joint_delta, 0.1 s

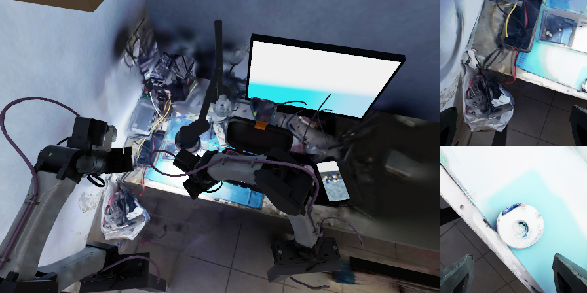R joints 55 114 76 -39 4 22, 246 23 51, 19 15 -97, 54 -84 -2, 63. L joints -16 66 71 -68 -6 -15, 257 257 262, 48 -2 -88, 0 -100 2, 89. Camera -136 -35 937, 53 -3 -85, -8 -100 -2

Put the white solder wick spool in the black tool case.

R497522509505510505501 L500500500500500500501
